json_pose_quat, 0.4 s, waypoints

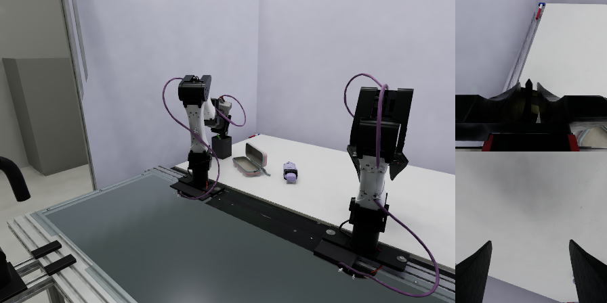R 214 -263 134, 40 21 -89, -66 74 -13, 93. L 346 483 119, 90 30 -32, 28 -95 -13, 30. Camera -708 -440 511, 72 61 -34, 65 -76 0
{"right": {"position": [0.214, -0.263, 0.134], "rotation": [0.232, -0.359, 0.904, 0.022], "gripper": 0.093}, "left": {"position": [0.346, 0.483, 0.119], "rotation": [0.133, -0.808, -0.077, -0.568], "gripper": 0.030}}

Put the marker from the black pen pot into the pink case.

{"left": {"gripper": 0.000}}
